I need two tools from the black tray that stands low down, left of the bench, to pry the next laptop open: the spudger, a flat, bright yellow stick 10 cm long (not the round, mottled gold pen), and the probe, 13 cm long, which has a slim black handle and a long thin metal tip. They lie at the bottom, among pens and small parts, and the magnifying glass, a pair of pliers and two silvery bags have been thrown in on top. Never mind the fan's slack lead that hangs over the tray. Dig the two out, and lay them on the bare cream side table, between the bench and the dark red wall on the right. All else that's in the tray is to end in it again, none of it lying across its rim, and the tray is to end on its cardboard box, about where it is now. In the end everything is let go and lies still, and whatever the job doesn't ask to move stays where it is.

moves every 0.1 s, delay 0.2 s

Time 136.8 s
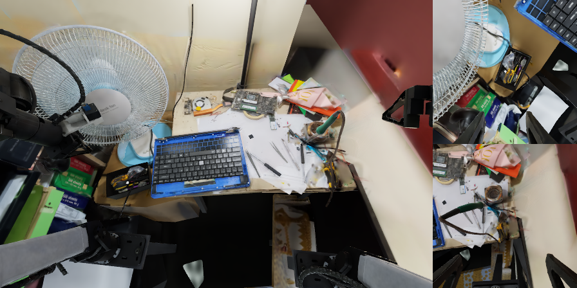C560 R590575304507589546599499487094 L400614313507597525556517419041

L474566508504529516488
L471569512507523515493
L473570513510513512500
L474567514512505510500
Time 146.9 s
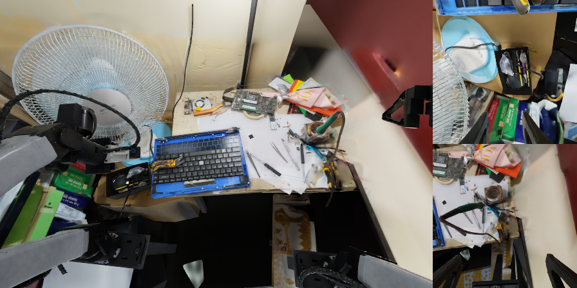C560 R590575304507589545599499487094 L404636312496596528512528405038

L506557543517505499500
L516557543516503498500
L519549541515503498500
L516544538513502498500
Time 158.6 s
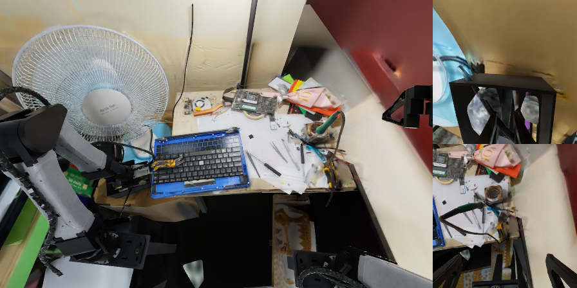C560 R590575304507589545599499487094 L409688319509596527526524407019

hold
hold
hold
hold
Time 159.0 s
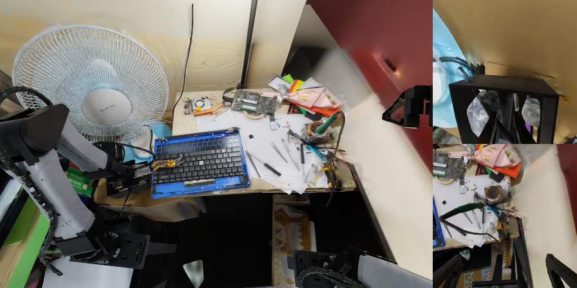C560 R590575304507589545599499487094 L409688319509596527527524407019

L501507500498500500500
L502513501497501499500
L503515502497501499500
L502514502497501499500
L502509502
L501508503
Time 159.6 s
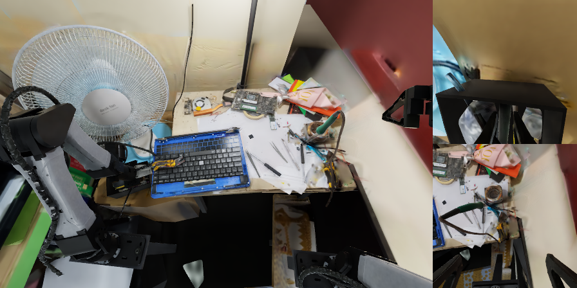C560 R590575304507589545599499487094 L410692319510597524527521406019

L501504501
L501502501
L500500501500500500480
L500500501500500500480
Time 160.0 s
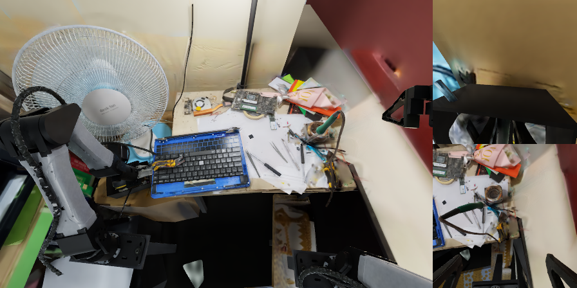C560 R590575304507589545599499487094 L410694320510597523526520406019

L500500499499500500485
L501500498499500500486
L501500499499500500486
hold
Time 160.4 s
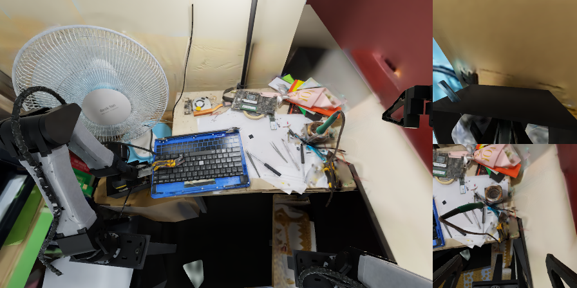C560 R590575304507589545599499487094 L410694321510597523526520406014

hold
L501496492498500500490
L502492486497500500490
L501483484497501500490
L500474485497501500490
L497467497502500500490
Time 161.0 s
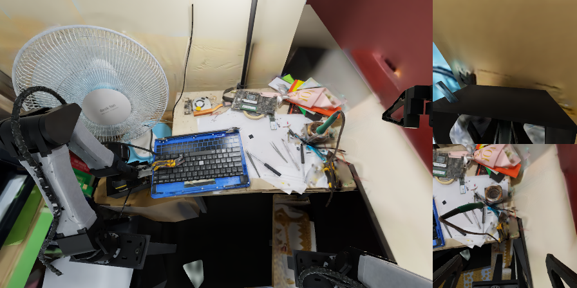C560 R590575304507589545599499487094 L411694317510597520526517405014

L495466504504500501490
L496477502503501501490
L497488499
L497495497
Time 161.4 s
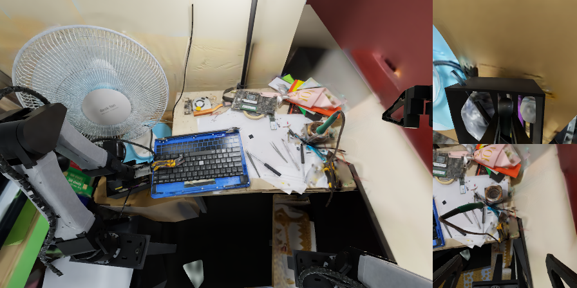C560 R590575304507589545599499487094 L411684318510597523526519406014

L498496497
L497496499
L497495500
L497495501
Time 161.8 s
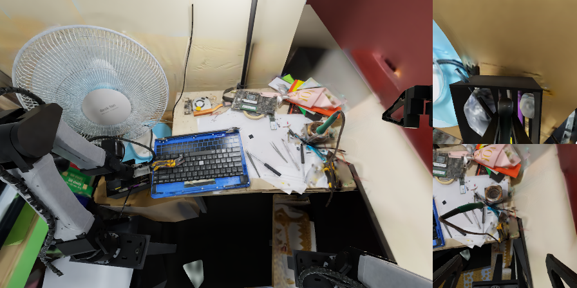C560 R590575304507589545599499487094 L411684316510597521527518405014

L498495503
L499497504
L500499502
hold
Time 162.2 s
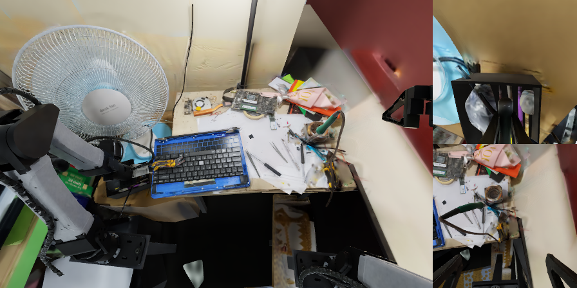C560 R590575304507589545599499487094 L410683316510597522526519405014

hold
L500491489496500499490
L500481477492501498490
L498461471490502497490
L498449467489502496490
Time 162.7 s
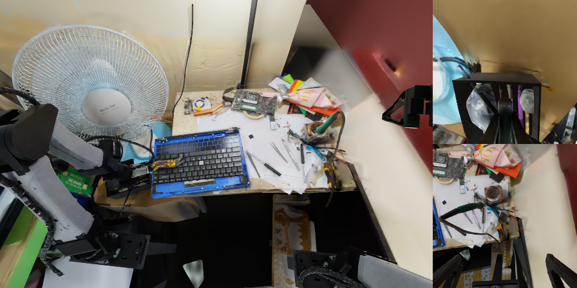C560 R590575304507589545599499487094 L409681315510597521526518405014

L497437468490501496490
L496430469490501496490
L498425475491499497490
L501423479492496497490
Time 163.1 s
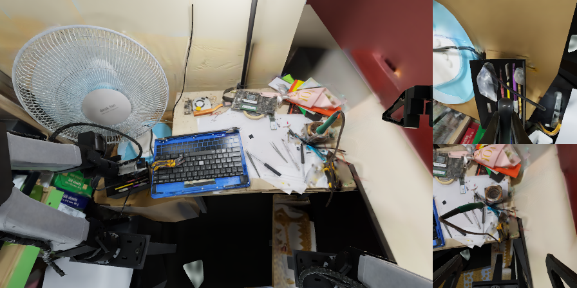C560 R590575304507589545599499487094 L406660311511597520526517405014

L521433485495495498490
L538443489497493500490
L561466493497493500490
L570482498499492500490
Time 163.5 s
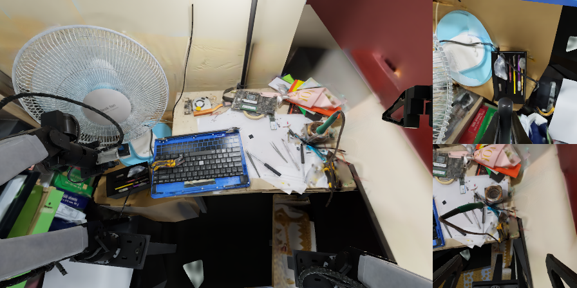C560 R590575304507589545599499487094 L410635311510596525527522406014

L573495501500491500490
L572500504501490501490
L573501506502491501490
L575501510503491501490
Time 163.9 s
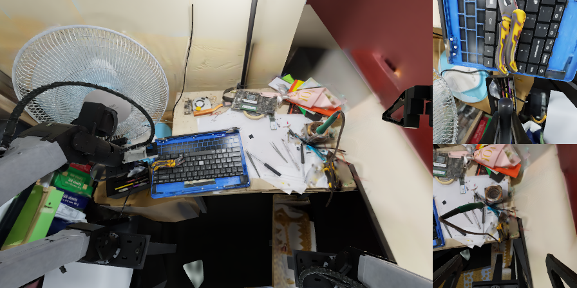C560 R590575304507589545599499487094 L436631307513597521520519404014

L577500512504492501490
L579499512505493500490
L579500513505494499490
L578501512506496499490
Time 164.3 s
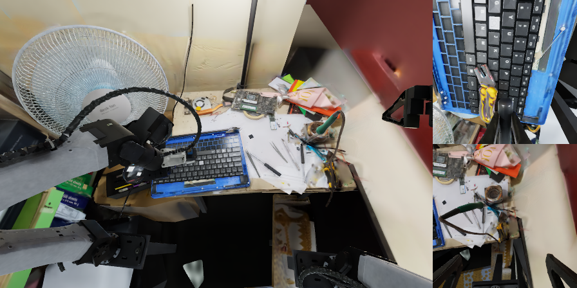C560 R590575304507589545599499487094 L463633305512598518515516403014

L568510513506496498490
L559518512506497497490
L535527511505497498490
L518531511505497499490
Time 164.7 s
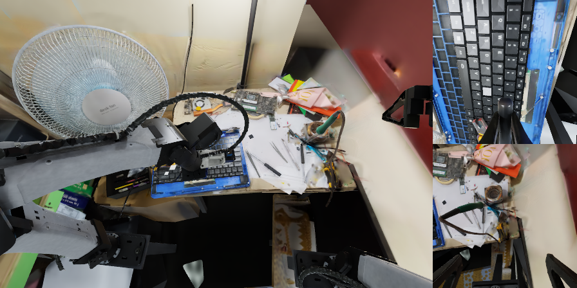C560 R590575304507589545599499487094 L486636304514597519512518402014

L506527510504496501490
L499526505503497503490
L498519504502497503514
L499513505503497503511
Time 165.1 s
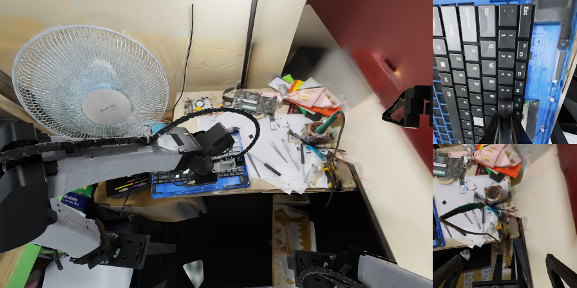C560 R590575304507589545599499487094 L489644305514597520512518402014

L498511504502497503509
L499510504502497503500
L499510504502497502500
L499510503502497502500
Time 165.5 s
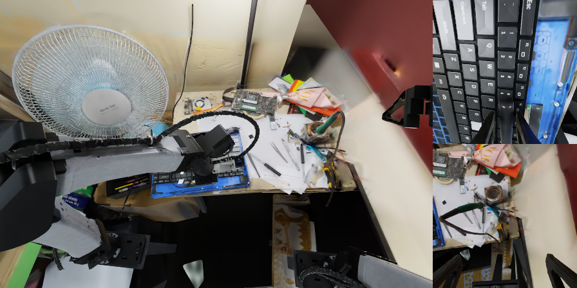C560 R590575304507589545599499487094 L489645305514597520512519403025

L498508503501497502500
L498508503501498502500
L498508503
L499508502
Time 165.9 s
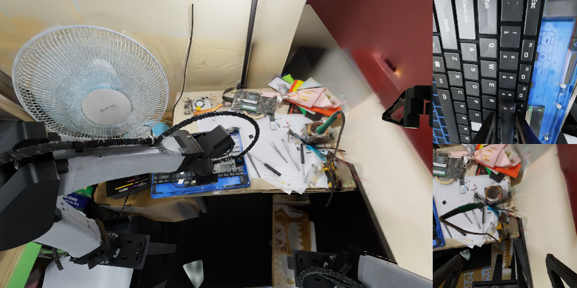C560 R590575304507589545599499487094 L489645306513597521514519403025

L499508502
L499508502
L498508503
L498508503
L499508503
L499508502
L499508502
L499508502
L499508502
L492498496500500504500
L486488490498500506500
L470475488497501506500
L455461486496502505500
L440462491496502503494
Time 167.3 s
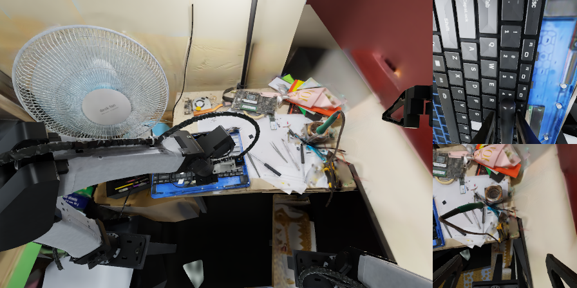C560 R590575304507589545599499487094 L487645304510598520514518403025

L428471497495502501494
L420487495493503503493
L420495491490505504495
L424494490491507503494
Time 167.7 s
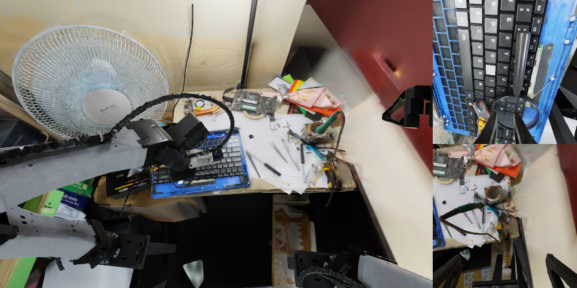C560 R590575304507589545599499487094 L461635306506598518520517403017

L427491492492507502500
L428491492492507501495
L429492493492508501500
L429494495493508501500
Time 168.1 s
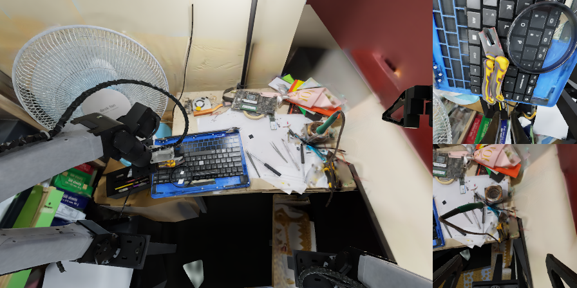C560 R590575304507589545599499487094 L438634308501599513524512404011

L430495498495507500500
L431504506499506501500
L433513515501505501500
L444533522504504502490
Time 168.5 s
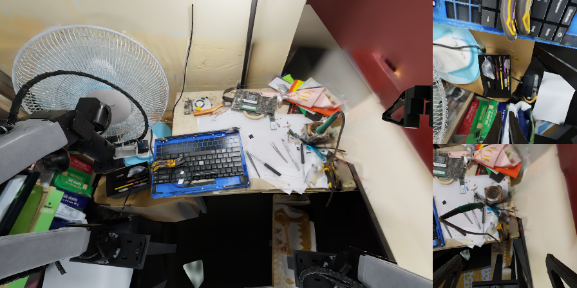C560 R590575304507589545599499487094 L408635308497600506530507405009

L454547528508503502490
L472560526510504502500
L484568522509504502500
L492568519509503501500
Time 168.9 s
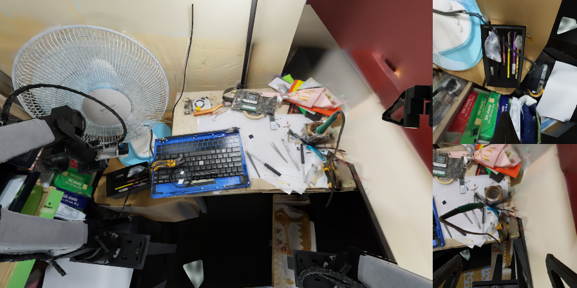C560 R590575304507589545599499487094 L394654312496600506532507406000

L494566520509503501500
L495558518508502501500
L496552515506502500500
L498542512505502500500
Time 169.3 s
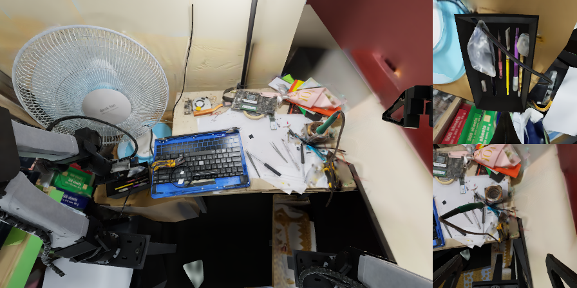C560 R590575304507589545599499487094 L394675311496600505531506405000

L499536508503502499500
L500526504502502498500
L502520502500502498500
L501509504
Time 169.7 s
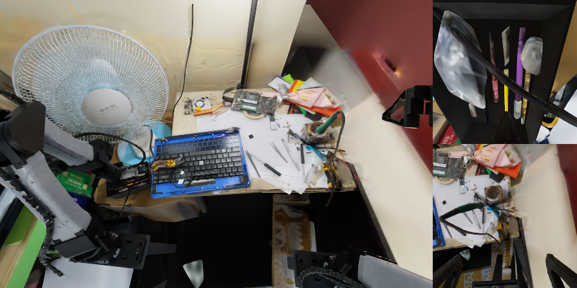C560 R590575304507589545599499487094 L394690311496600504531505405000

L501503506501502498500
L501499505502502498500
L501499504
L502499502
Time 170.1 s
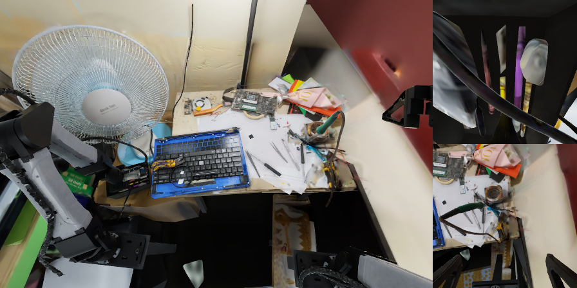C560 R590575304507589545599499487094 L394692311496600505531506405000

L503499501500502498500
L503499500500502498500
L503499500
L502499500
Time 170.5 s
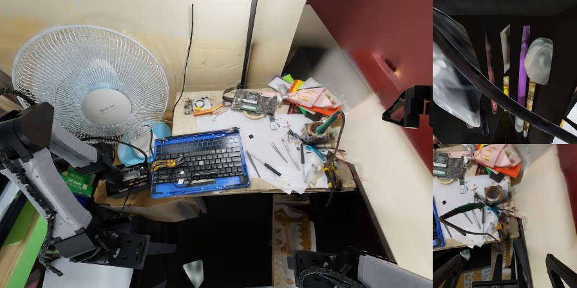C560 R590575304507589545599499487094 L394692312496600506530507405000

hold
hold
hold
hold
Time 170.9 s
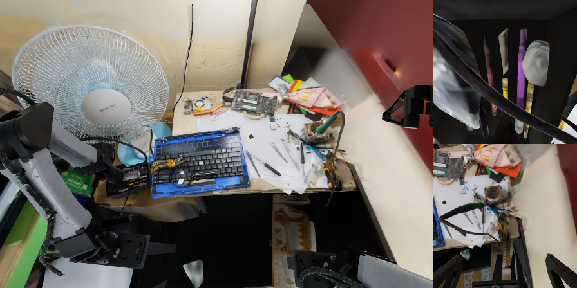C560 R590575304507589545599499487094 L394692312498600506529506405000

hold
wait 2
L500503502499499500506
L500507502
L500509502498499499500
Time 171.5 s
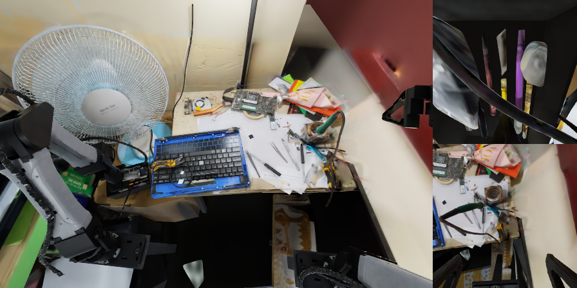C560 R590575304507589545599499487094 L394692312498600506529506405000

L502512497497499499500
L503510495497499499500
L503507494497499499500
L502505495498499499517
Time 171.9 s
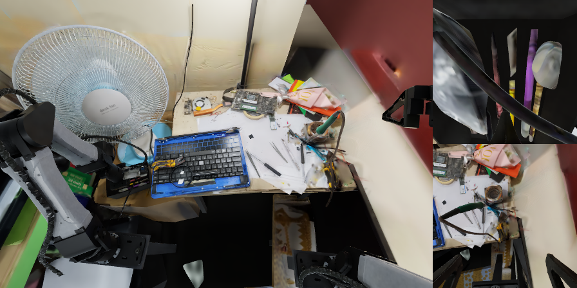C560 R590575304507589545599499487094 L394693313498600505529505405000

L502505496498499499517
L503505495498499499511
L503505495
L502504495
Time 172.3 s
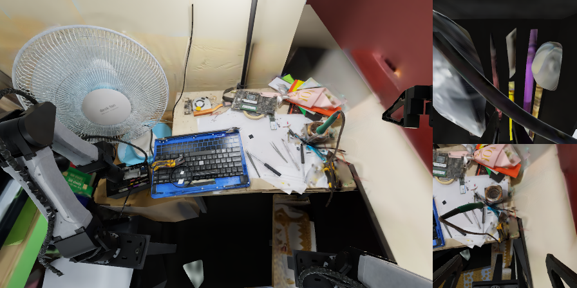C560 R590575304507589545599499487094 L394694313498600505529505405016

L502503497
L501502499
L501503499
L500504500
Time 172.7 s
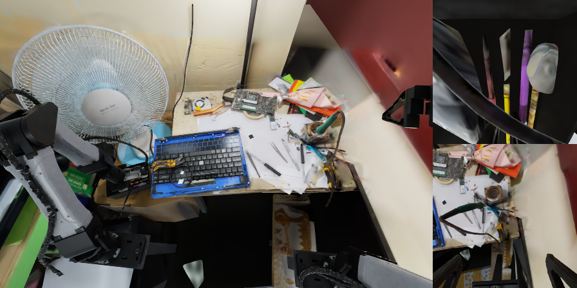C560 R590575304507589545599499487094 L394695312499600503530503405016

L500504501
L499504503500500500500
L499504504
L499502504
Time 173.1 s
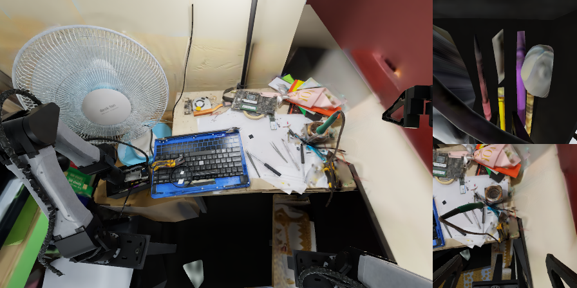C560 R590575304507589545599499487094 L395696311500600502530502405016

L499502504
L499502504501500501495
L499502503501500501495
L499502504501500501493
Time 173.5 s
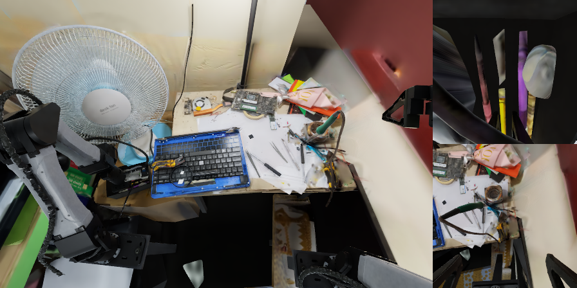C560 R590575304507589545599499487094 L395696311500600501531501405015

L498502504501500501495
L498502505502500501495
L497502506502500501495
L497502507503500501495
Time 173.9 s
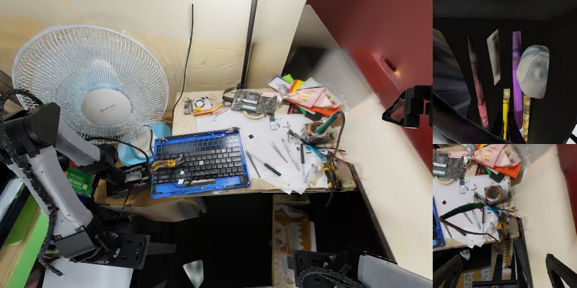C560 R590575304507589545599499487094 L395696310500600499531499405005

L497502507
L498502507503501501500
L498502507503501501506
L499495503501501501500
L501487499499501500500
L501475498
L500464498
L498459504502500501500
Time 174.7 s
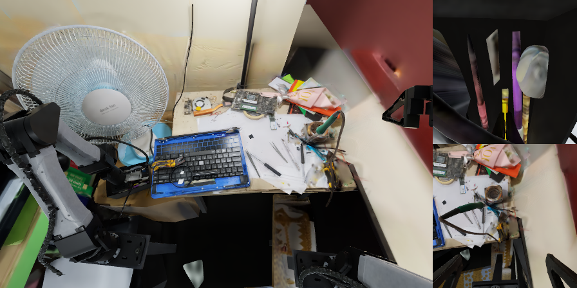C560 R590575304507589545599499487094 L395694310501600499531498405004

L497462506504500501500
L500476501
L502486496
L502492494
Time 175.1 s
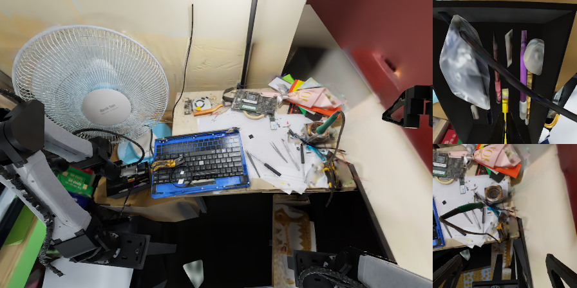C560 R590575304507589545599499487094 L394685313499600503531504405004

L502493495
L501493497
L501493497
L500494499
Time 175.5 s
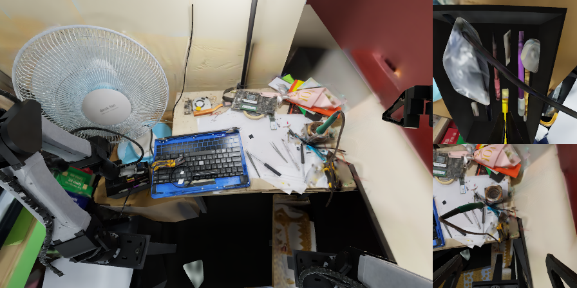C560 R590575304507589545599499487094 L394685312500600502531502405004

L500495500
L499497501
hold
hold
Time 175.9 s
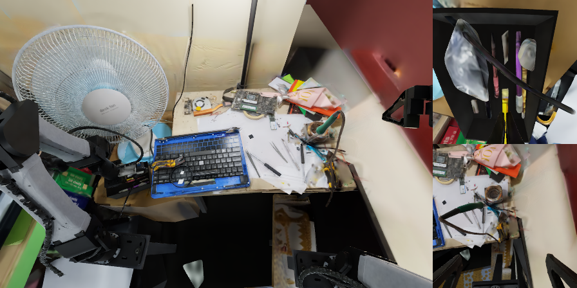C560 R590575304507589545599499487094 L394683312500600502531502405004

hold
hold
R489502498502505507494 L503487491496501499500
R478503495504509513494 L507474481492501497500
R459507489506514522483 L509451477491501497500
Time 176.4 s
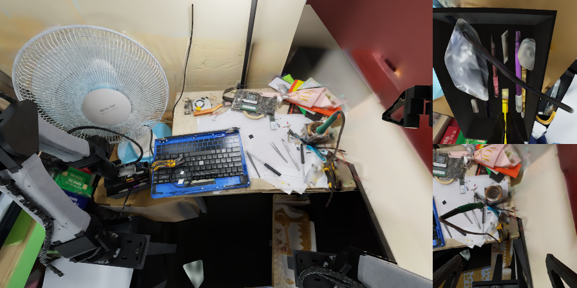C560 R589575304506589545599501485090 L395681311500600501531501405004

R445506484508517528486 L510435475490500497500
R435506482510520533479 L510424475491500497500
R433506484511522536485 L509420477491499497500
R430507489511521537481 L514420481491495497500
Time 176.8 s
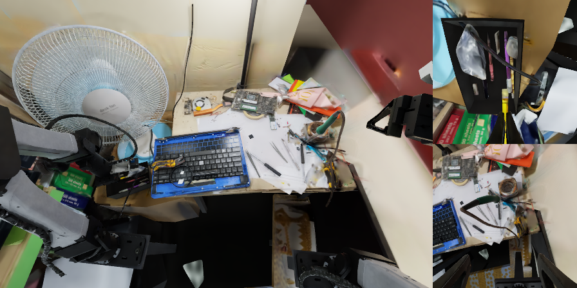C560 R574579298493587549595521475069 L396663308501600499531499405004

R430506495511520538488 L520421481491491497500
R427504501511516539486 L535429484490484497500
R427503505511514539491 L549435487490479497500
R425501509511510539491 L565451492490475495500
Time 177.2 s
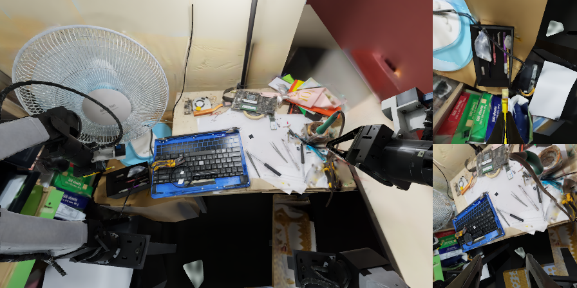C560 R549585290469577556579553471046 L399636307501600500537500407004

R422497512511507539495 L573464495490471495500
R421495516511504539500 L579476496490470494500
R420491517512501540500 L582482498490469494500
R422489518512500540500 L582487501489469494500
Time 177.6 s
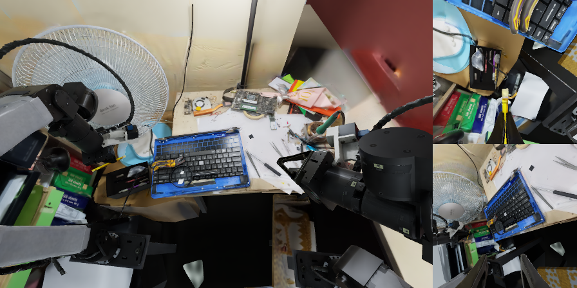C560 R524592287446561558559577475038 L422622307506600495551493414004

R423488517512498541500 L582489502489470495500
R427491515511497537500 L578490503490472496500
R431493513510497534500 L575489504491475496500
R440497515508498527500 L565491504492478496500
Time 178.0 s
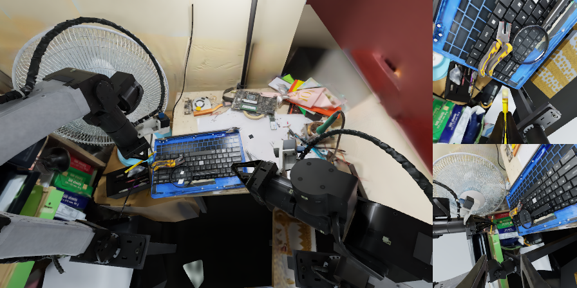C560 R497605290428542555537591480038 L452617307514598487568481429004

R447496517507499521500 L557493505493481497500
R458495520506501515500 L545496504495486498500
R464494519505501511500 L538497504496489499500
R471486518505501509500 L527499504498493500500
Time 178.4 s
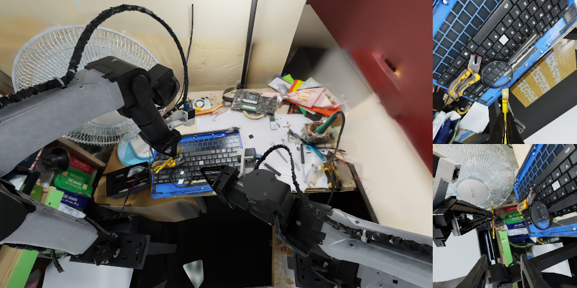C560 R483615293423536552529593480038 L468614307519597484576475440004

R478484516504502508500 L520500505499496500500
R486485511504502506500 L512502505
R492487508503501505500 L509503505
R495489505503501504500 L507503505
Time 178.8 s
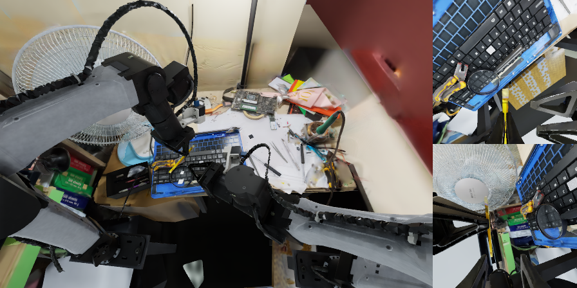C560 R476615297421532553526595481038 L474613307521596484579474444004

R496489505503501504500 L507503505
R496489504502501504500 L507503505
R496490505502501503500 L507503505
R496491504502501503500 L505503504
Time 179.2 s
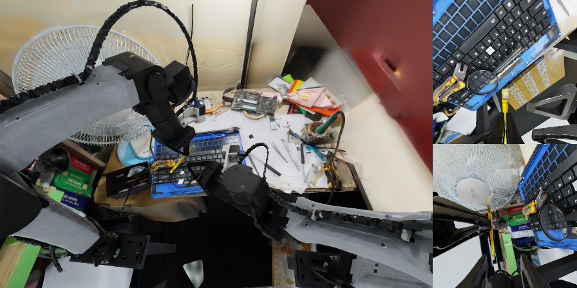C560 R476615297421531553525595482038 L474613307521596484579473445004

R498494503 L503502503
R500498501 L501500503
L501500503
L501500502
